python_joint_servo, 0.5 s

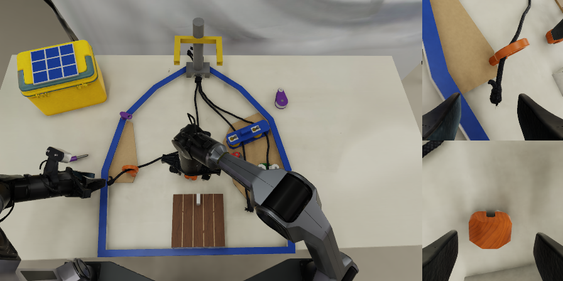R joints 46 127 -96 2 66 61, 283 26 45, -2 -2 -100, -25 -97 2, 64. L joints 36 94 -35 -52 62 94, 250 287 89, 33 -64 -70, -46 -75 47, 47. Camera 9 14 857, 42 -5 -90, -2 -100 5
right.servo_j([0.801, 2.211, -1.682, 0.042, 1.148, 1.062])
right.gripper.move(0.064)
left.servo_j([0.634, 1.647, -0.612, -0.904, 1.076, 1.642])
left.gripper.move(0.047)

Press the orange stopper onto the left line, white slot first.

right.gripper.move(0.065)
left.servo_j([0.643, 1.666, -0.602, -0.908, 1.087, 1.650])
